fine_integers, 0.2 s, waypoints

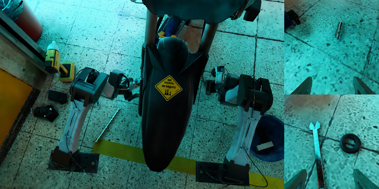R 486 -349 69, 67 14 -73, 16 -99 -4, 78. L 400 77 77, 23 -71 -67, -94 -35 4, 70. Camera 57 -8 1165, 28 5 -96, 7 -100 -3
48609,-34945,6942,-28261,-2104,-11150,7789,40032,7704,7690,20538,-14056,8842,6979

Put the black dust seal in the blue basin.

51892,-37534,8217,-29871,599,-10048,8897,40397,8674,8116,20999,-14035,9016,6995
